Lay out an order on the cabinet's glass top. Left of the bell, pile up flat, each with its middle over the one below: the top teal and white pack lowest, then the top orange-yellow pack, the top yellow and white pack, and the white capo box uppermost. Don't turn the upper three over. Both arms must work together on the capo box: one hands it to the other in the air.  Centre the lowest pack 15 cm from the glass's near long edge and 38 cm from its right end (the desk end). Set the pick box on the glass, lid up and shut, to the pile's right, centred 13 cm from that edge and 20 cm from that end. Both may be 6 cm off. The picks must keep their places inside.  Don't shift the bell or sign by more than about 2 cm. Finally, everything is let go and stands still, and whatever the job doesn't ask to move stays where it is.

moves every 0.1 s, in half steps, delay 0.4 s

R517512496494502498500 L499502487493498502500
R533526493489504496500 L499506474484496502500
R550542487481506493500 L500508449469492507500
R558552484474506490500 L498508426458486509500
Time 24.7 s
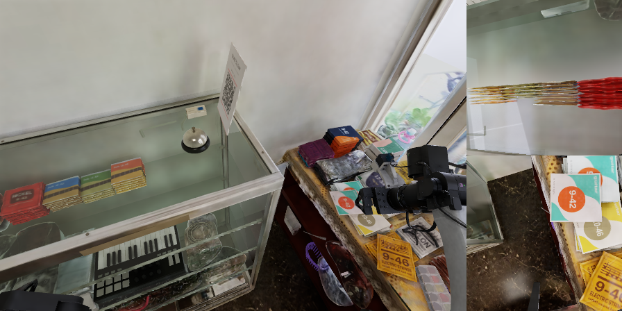C547 R596643337497588547600500506095 L363662293497554584400497499095

R564556480472504489495 L500502410449484515500
R564558473469502490495 L501496404445482515500
R566560468469502492495 L502492405444480513500
R565560465468502494500 L506490406444478513500
R564558462468500494500 L510482414443478514500
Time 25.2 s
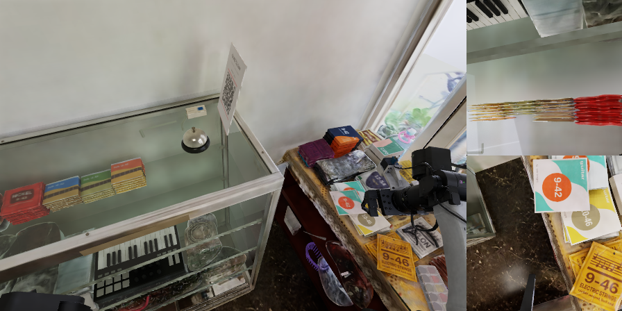C547 R604648336501591540600498501094 L363665286494565576400495496095

R563558460467500496500 L514474420442478516500
R559556458468498499500 L519462434445478522500
R560556457468498500500 L522454444446478524500
R558556456470498501494 L524444460448480529500
R558556456471498504494 L528440472451480533500
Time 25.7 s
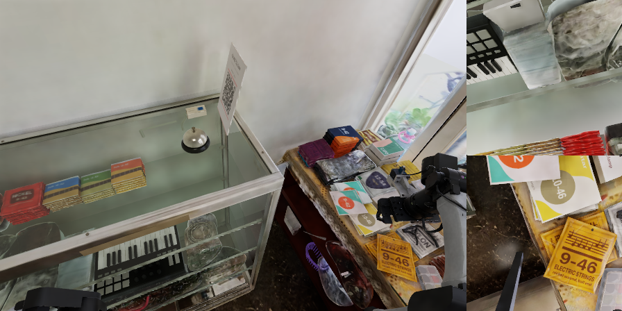C547 R617659333507597524600493497089 L365664270482584550402485489095

R556556455473498504494 L526434482456482537500
R558554456474496505500 L525430484461482541500
R556554455474496505500 L515422484464484544500
R556552455476496506500 L508416484467486547500
R555554453478496507500 L495406485469490548500
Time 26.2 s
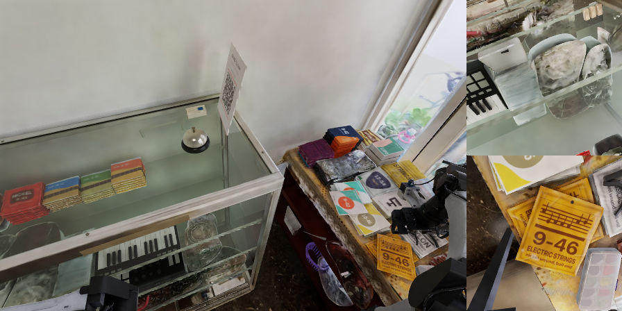C547 R630669326508599508600493494083 L372655265463591521407465489095

R553552452480496507500 L486394486470494551500
R534538462484496507500 L480410486477494543500
R531536465484494507494 L481408488480496541500
R531538463486494509494 L481402493482498542500
R529536464486496509500 L482402497484500541500
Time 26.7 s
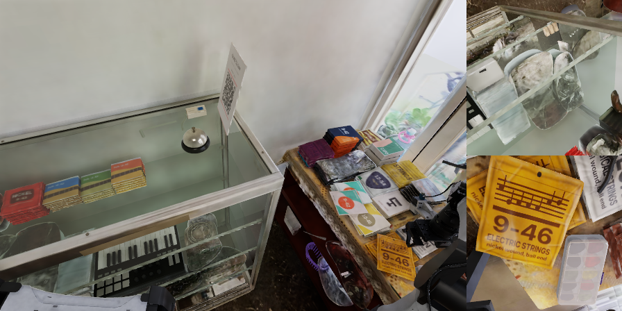C547 R643679319506600495600494493081 L377642266442581503418442497095

R528534461488498510500 L483402500486502542500
R520528469488496508500 L487414499486502537500
R516524470491496507500 L489418502488504536500
R513524473491496507500 L489420502490504532500
R507518477493496508500 L490430498493502529500
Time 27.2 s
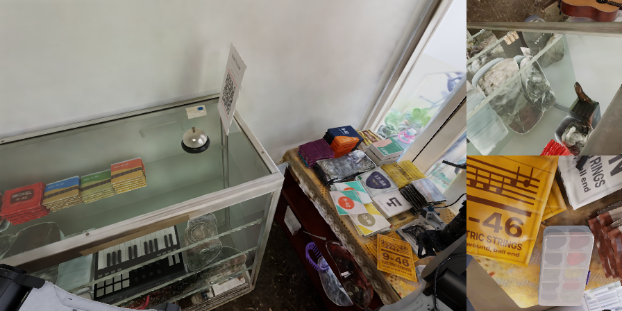C547 R651685314504599489600496493075 L376629266428569497431428506095

R504518478492496510500 L489436500494502526500
R502518479492496510500 L489448500493500523500
R502518477492498510500 L490448503496502522500
R504516478493498508500 L489450502496502522500
R504516478493498508500 L489448500496500522500
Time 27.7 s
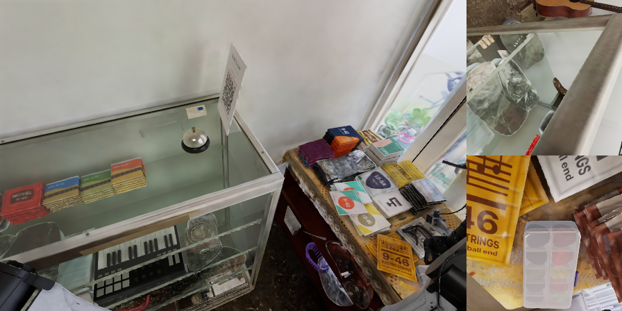C547 R657689310503599487600496493075 L376619268419559497441420513095

R502516479493498508500 L489448500496500522500
R498512482493498508500 L491452501498500521500
R493508484493498508500 L491458496499498519500
R490506488493498508500 L491464496500498517500
R490506488495498509500 L491464496499498515500
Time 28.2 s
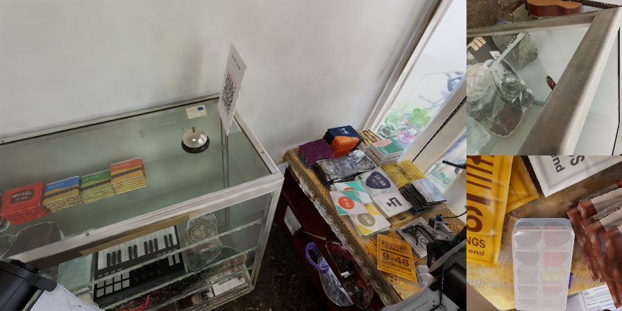C547 R659692308502599485600497493075 L376616269417556498445418517095

R490506488495498509500 L491464496499498515500
R490506488495498509500 L491466496501498515500
R489504489495498507500 L492472499499498513500
R488500491496498505500 L494482500501500509500
R490498492 L498488499
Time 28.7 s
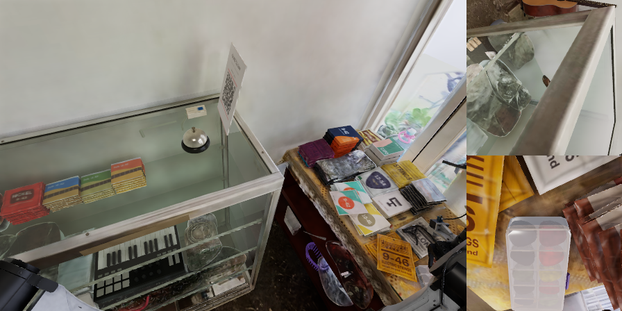C547 R660693308502599485600497493075 L375615269416554498447417517095

R491498495 L501494498
R495500496
hold
hold
hold
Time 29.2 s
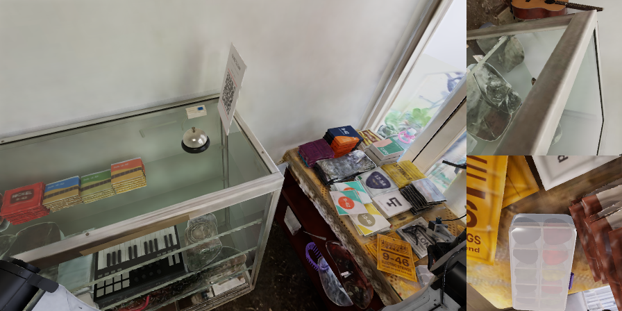C547 R659693307499599483600500494075 L374611269413549498452414517095

hold
hold
hold
R502526501500502500495 L501488509499504504500
R503554499500504500495 L502474518496508509500
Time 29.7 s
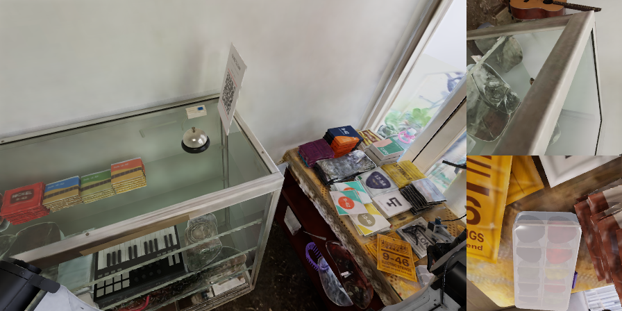C547 R658693306498598483600501494075 L374611269412548498452414517095

R504568500 L502450535495518518500
R513570505503504497500 L499436547494526521500
R520550510505504493500 L496446537493520519500
R521544512505504491500 L495450545493522519500
R519540512505504493500 L495454558492528516500
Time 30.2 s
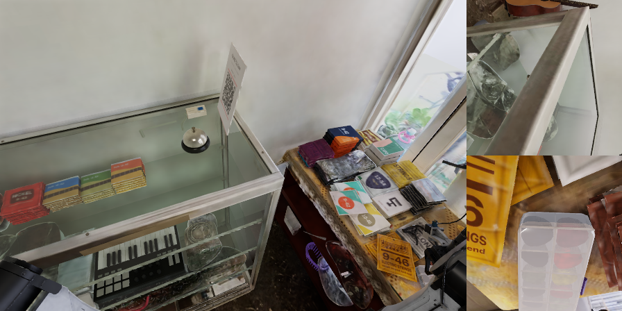C547 R657697305496598481600503494071 L375608271411546501455413519095

R517534511504502495500 L493462547493522512500
R515538510504502495500 L498460551494524515500
R512548509 L505460560495530518500
R512546509 L515458579495540518500
R508546507 L520454583495544519500
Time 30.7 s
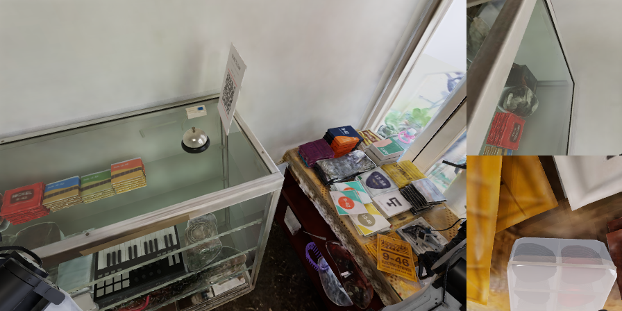C547 R657706304497598481600502494071 L377597280407534517471408527095

R508544507 L526462589495548518500
R506544507 L529470592494550517500
R506544507 L518482569496536511500
R506544507 L525484570496538511500
R506544507 L533486575496542511500
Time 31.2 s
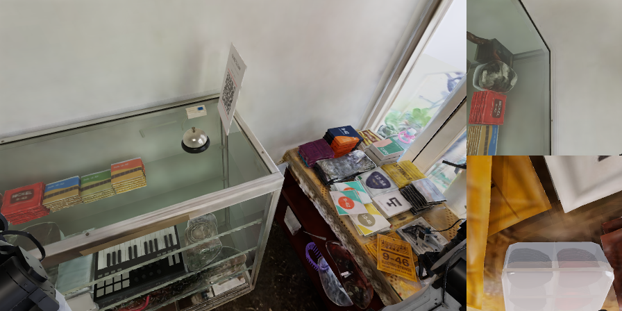C547 R657706304498598482600500494071 L379590290410526534486407533095

R506544507 L529488563496534509500
R506544507 L537490566496538511500
R505544508 L542490570498540512500
R506544507 L535492559498534510500
R506544507501504503460 L543494561498538510500
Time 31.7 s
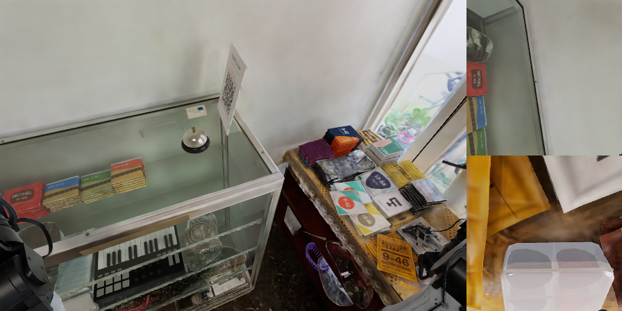C547 R658706304499598482600500494071 L386586304421520558504407537095

R505544508501504503460 L551494562498540512500
R496542509502502505460 L544496553496534509500
R494528510503502508469 L547496550498534512500
R488516510503502510478 L545494545498532510500
R479510509503502514500 L549494547500534511500
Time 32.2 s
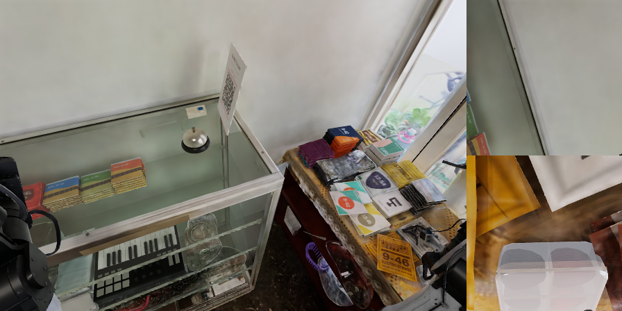C547 R659706304501598481600498494042 L393583313435516574519408536095

R477508508503502514500 L536496535499526508500
R479496509503502514500 L526500527500518506500
R484488509503502510500 L521502523500514504500
R489480511503502508500 L519502522500514504500
R498476512 L516502519499510504500
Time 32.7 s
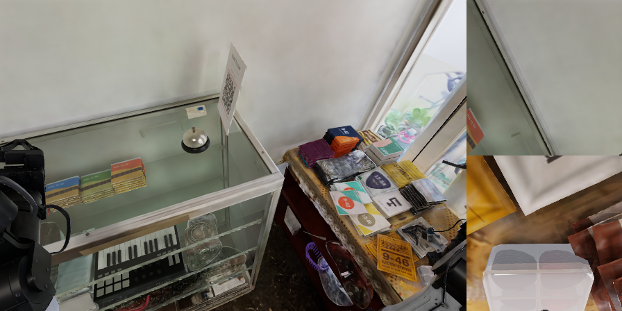C547 R661706304504598481600495493000 L402582320450513586531410531095

R501474513 L515500517501510503500
R499474513 L513500516501510503500
R499474513 L511500515501508503500
R500474511 L511500515499508502500
R502476511 L510502512499506502500
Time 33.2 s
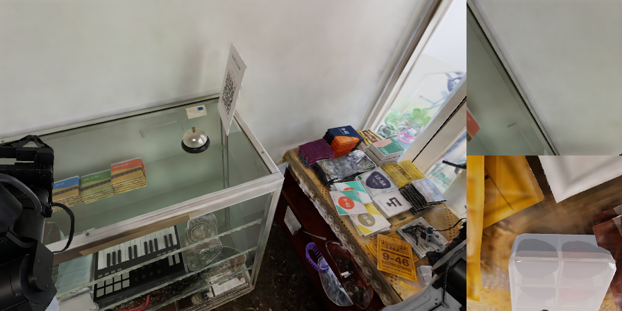C547 R658704304498598481600500493000 L405582323457512589536411529095

R502480511 L506502511
R503482514505502498500 L505502510
R505484515506502496500 L505502510
R505484515506502496500 L505502510
R505488510506502496500 L503502510
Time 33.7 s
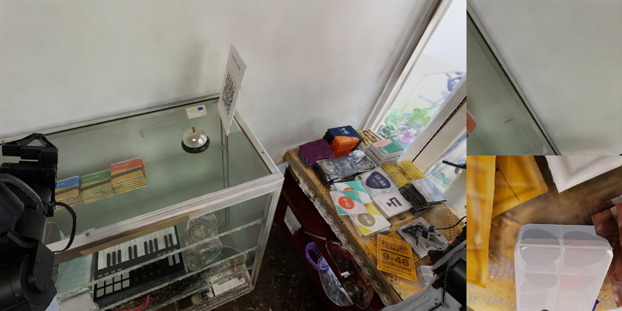C547 R658702304497598480600502493000 L407581324459511591538412528095

R503490508 L499502508
R502492505 L497504507
R501496503 L498506506
L499506504
hold
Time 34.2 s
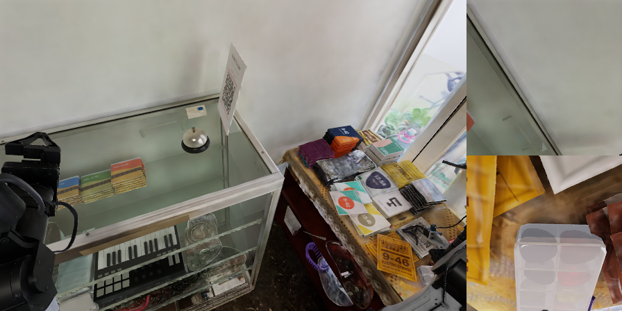C547 R658701305497598482600501492000 L408581324461510591539412527095

hold
hold
R501498487506506500540
R502496473515514499540
R501494464522520498540
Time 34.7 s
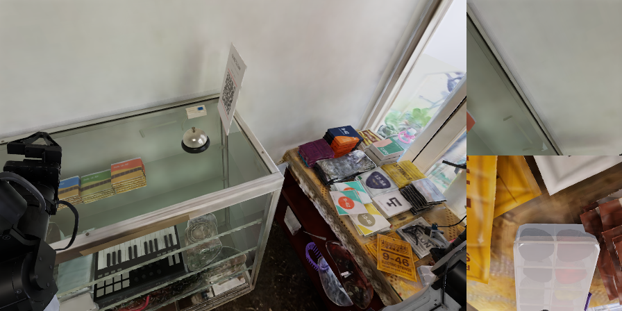C547 R658700305498598483600500492000 L408582325461511591538412527095

R504496456527524497540
R505500464529520496540
R507502471529518496529
R506506485522510498513
R508504490520508497505
R507506492518506498500
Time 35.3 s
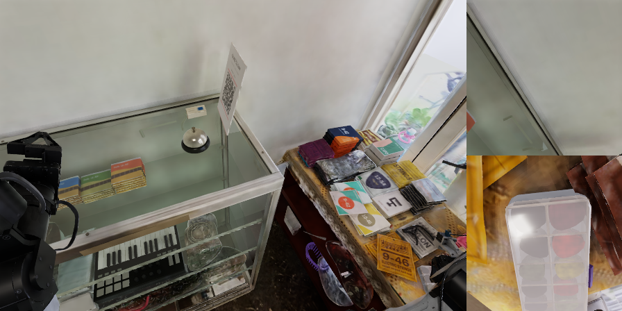C547 R658697298498600493598501480074 L408582325461511591538412527095

R504506489518508498500
R506506490514506497500
R505506491514504497500
R505506491514504497500
R506506490514504497500
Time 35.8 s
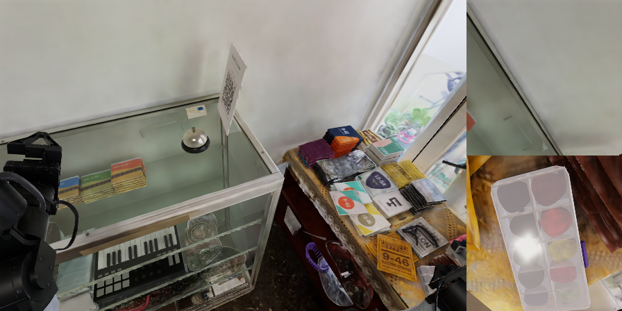C547 R658696294499600506595503469094 L408582325461511591538412527095

R507504488514506497500
R507506494511502498500
R505508498509546505500
R503510503508590514500
R503510503507630520500
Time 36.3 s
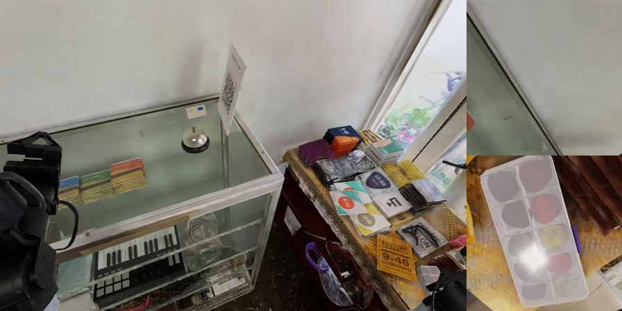C547 R659695290500599513593504464094 L408582325461511591538412527095

R504510501506650524500
R506508502505660526500
R506508500505666526500
R506508500504670527500
R506508500504670527500
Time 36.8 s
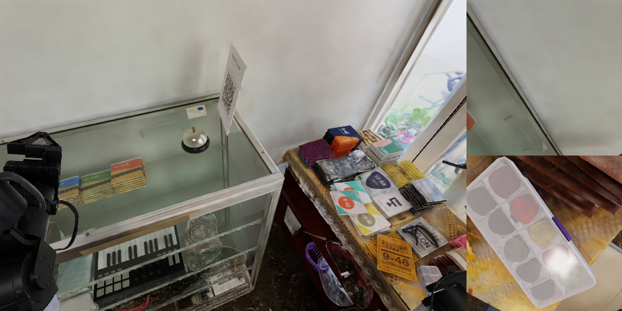C547 R659695290500599516571511430094 L408582325461511591538412527095

R506508500503670527500
R507508498503670527500
R507508498503672527500
R507508498503672527500
R508508497503672527500
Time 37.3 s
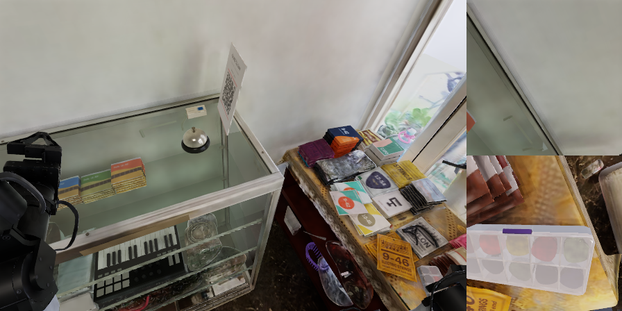C547 R659695290500599517490516402094 L408582325461511591538412527095

R510508497500670528500
R508510495499624519500
R508510495500578511500
R508510495499540504500
R508510495497522501500
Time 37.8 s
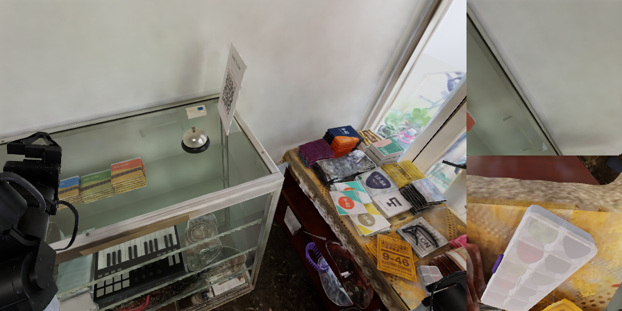C547 R659695290499598517410507458094 L408582325461511591538412527095

R507510494498512499500
R507510494498506499500
R505510493
R504508495
R501506496
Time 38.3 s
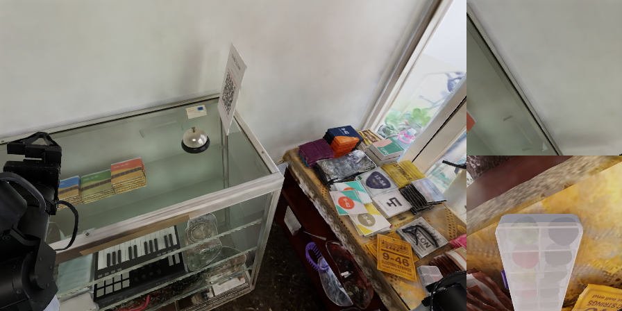C547 R659695290500598518400498508094 L408582325461511591539412527095

R499506497
R499506497
R499504497
R501504498
hold
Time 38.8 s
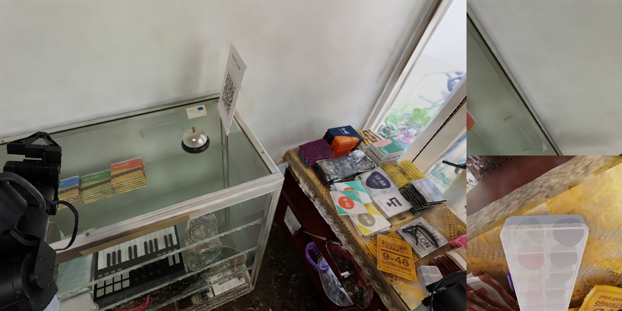C547 R660695290501598518401499511094 L408582325461511591539412527095

hold
hold
hold
hold
R500524500500500500496 L515498506501508503500
R500550500 L530496512500516504500
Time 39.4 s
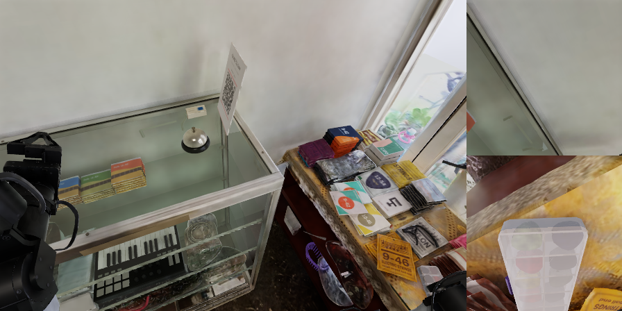C547 R660696290500598518401498511094 L408582325461511591539412527095

R500568500500498500495 L557494520502532511500
R504570500 L576490525502542516500
R512542502 L561490519503534514500
R516536504501500492500 L568488518505536515500
R514536503500500494500 L575490516506540517500
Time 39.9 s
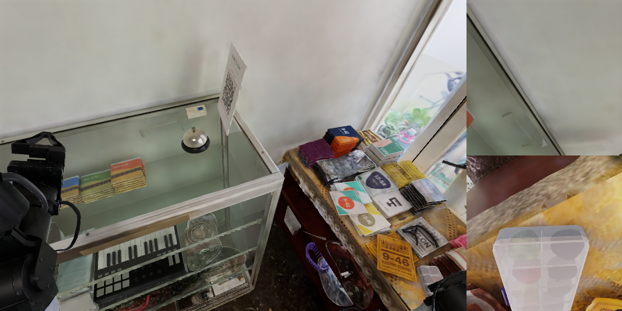C547 R660699290500598518401498510091 L409582326463511592539412526095

R507530503 L564492512505534515500
R506520502 L569492510506536517500
R506504502 L577492506506540517500
R506504502 L564494505505534515500
R506504502 L569494499507536516500
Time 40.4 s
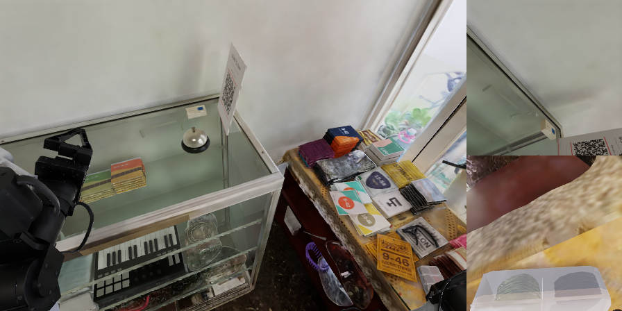C547 R660709289499598517400497510089 L422582330484509598551415516095

R506504502 L577496495510538519500
R506504502 L564496495509534516500
R506504502 L554492493509528514500
R506504502 L543490493508524512500
R501504503 L534494494507518509500
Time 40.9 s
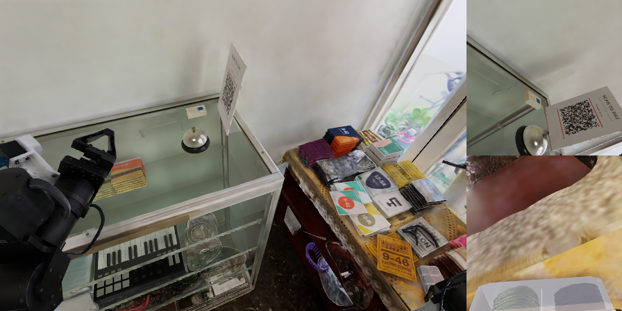C547 R659711289498599517401497510089 L435582331508506600561421501095

R497504501 L523494496504512506500
R497504501500500500460 L511494498503506503500
R497504501500500500460 L507494498504504501500
R496502500499500502460 L505494498
R494502500499500502460 L505492498
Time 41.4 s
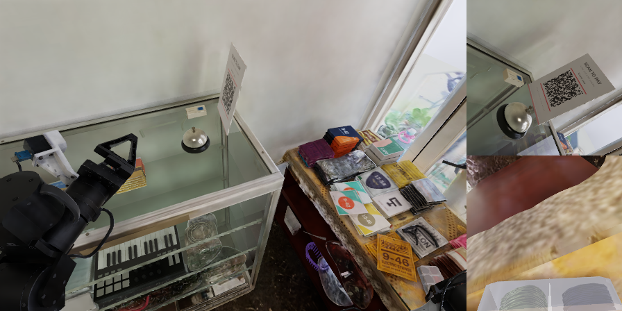C547 R660711289500598517400499510089 L445582330523505597565425488095

R494502500499500502460 L503494497
R494502500499500502460 L503496499
R493486495 L503496499
R492470493
R492470493
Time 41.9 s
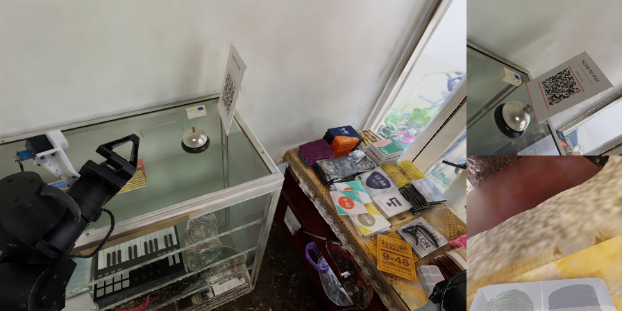C547 R661712289501598517400499510067 L445582330524504597566426487095

R491458495
R498450495
R502444494
R508444497503500493490
R510446497503500493490
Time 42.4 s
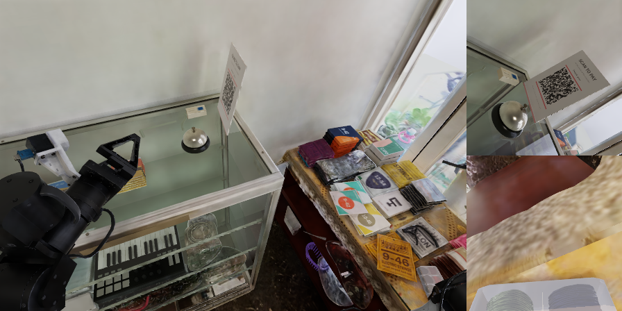C547 R660711289499599517400498510067 L446581330525503597566426485095

R510450497503500493490
R510450497503500493490
R510448497503500493490
R511454500503498493490
R510460502503498493490
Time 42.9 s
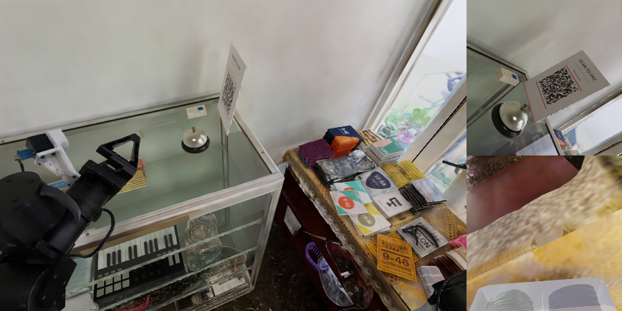C547 R658707288497599516401496510067 L446581330525503597566426485095

R510466502505498493490
R510466502505500493490
R512466502503500493490
R514466503503500493490
R511472504503500493490
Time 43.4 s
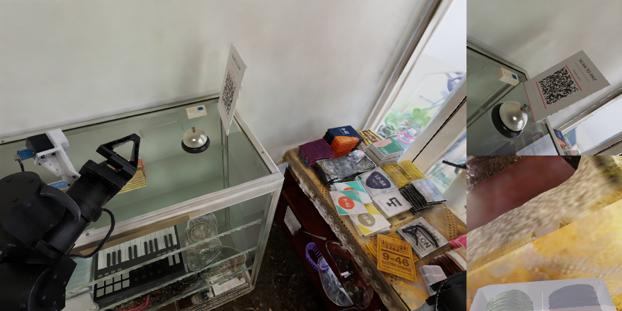C547 R658705287497599516401495510067 L446581330525503597566426485095

R506482502
R499494502
hold
hold
hold
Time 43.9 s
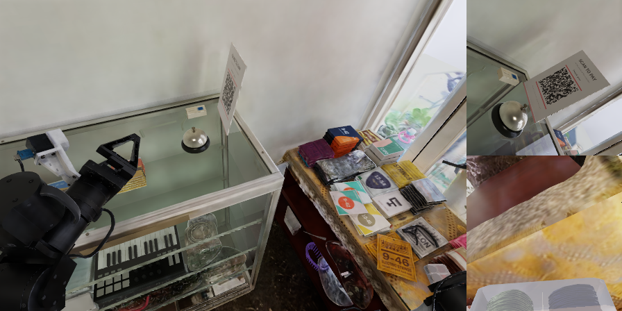C547 R659701287500599516401499510067 L446581330525503597566426485095

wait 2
R483490521503490499490 L522502493502512505500
R465478542503478499490 L544504485505524508500
R456474547502476501490 L553504484506528511500
R442472557501468503490 L559508480508530512500
R432474553500468504490 L560510483508532514500
R428474554499466504490 L560512483508532514500
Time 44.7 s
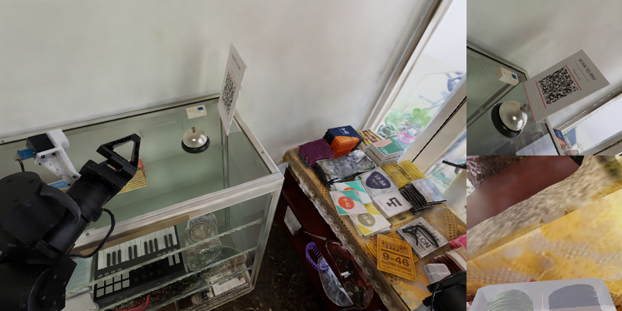C547 R659700288500599516400499509067 L447581330527503596566427484095

R422474552499464504490 L560512478509534514500
R417478547499462504490 L564514473511534515500
R425486538498466506490 L558514473512532513500
R420488536498464506490 L559512469512534513500
R416492534497462507490 L557516468512534513500
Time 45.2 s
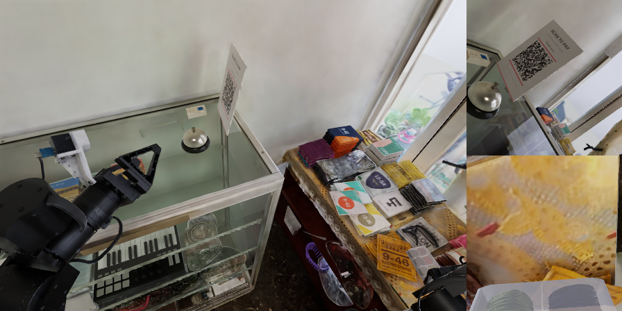C547 R650694298499598517400501490067 L457582326543501590566432469095

R423496528496466505490 L554516471511530511500
R426498521496468505490 L551520473511528511500
R429500518496468505490 L547518473513528511500
R425502516495466507490 L548520471512528513500
R425502516496464505490 L550522470512528513500
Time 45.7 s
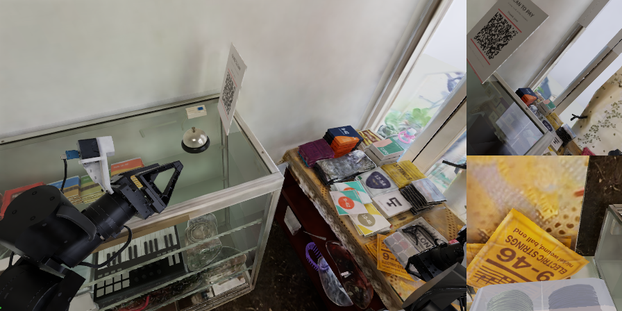C547 R636688309495598517407502464067 L469584320563500578562440450095

R425504512494464504490 L551528468512530513500
R425504510494464504490 L548532469510528512500
R427506506494464504490 L546534470510528512500
R429506505494466504490 L546534469512528513500
R431508501494466504490 L547536467512528513500
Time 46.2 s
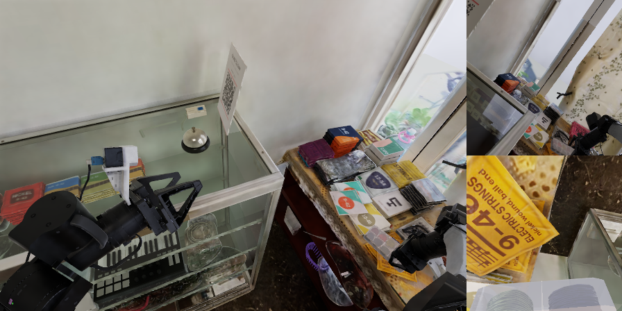C547 R623685315492598515417502444067 L478587314576500565555447435095

R433508502494464504490 L545538466513528511500
R434508500495464502490 L543540465513526511500
R432508498495464502490 L542544469513526511500
R433508496495464502490 L542544469513524511500
R436510495495466502490 L541548473511522511500
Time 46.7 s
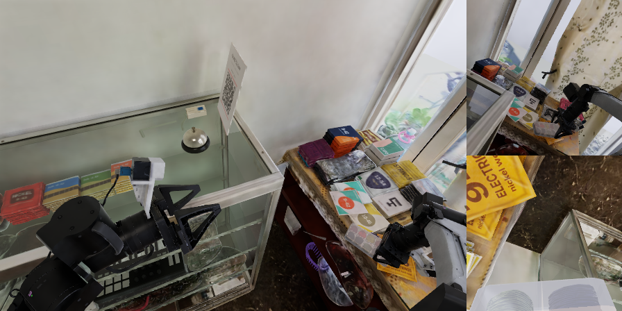C547 R611684319488598513433501426067 L487593308586503551547455424095

R436512493495466502490 L540552475510520512500
R439510491495466502490 L540554479510518512500
R437510491495464502490 L541560484510516512500
R440510490495464502490 L541568488509512514500
R438510489495464502490 L543576493511510517500
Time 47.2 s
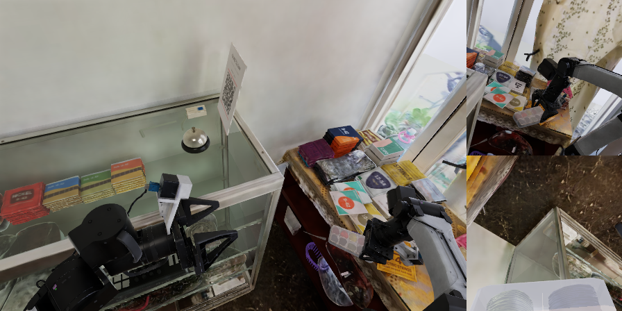C547 R598683321485598509453501412067 L495601302593507536536463415095

R440510490496464500490 L544578498511508517500
R438508489496466500490 L540582501511506517500
R440508488496466500490 L539588500510502519500
R442508488496466500490 L535588498510500519500
R442508488496466500490 L533584498511498517500
